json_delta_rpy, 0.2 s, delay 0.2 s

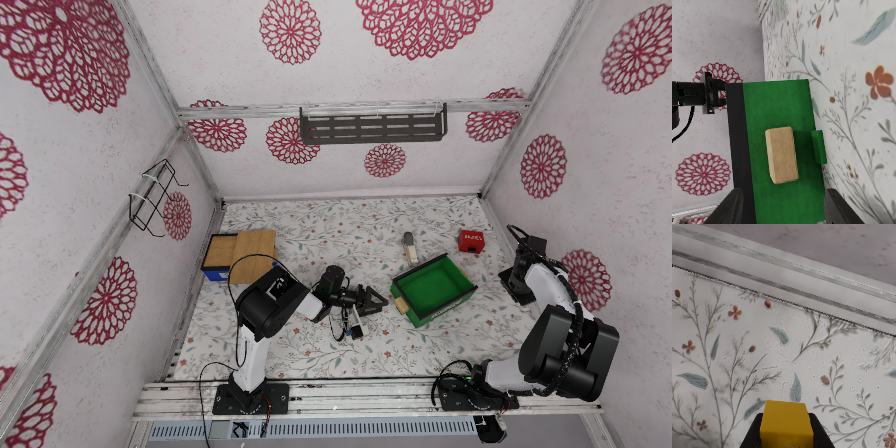R 252 -477 90, 15 -36 -92, -95 -30 -4, 24. L 237 -70 57, -11 -96 -25, 3 24 -97, 52. Camera -115 52 888, 64 1 -77, -2 -100 -3

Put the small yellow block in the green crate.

{"right": {"position": {"x": -6.4, "y": 23.0, "z": 13.6}, "rotation": {"roll": 0.1, "pitch": 0.2, "yaw": 7.9}, "grip": 0.21}}
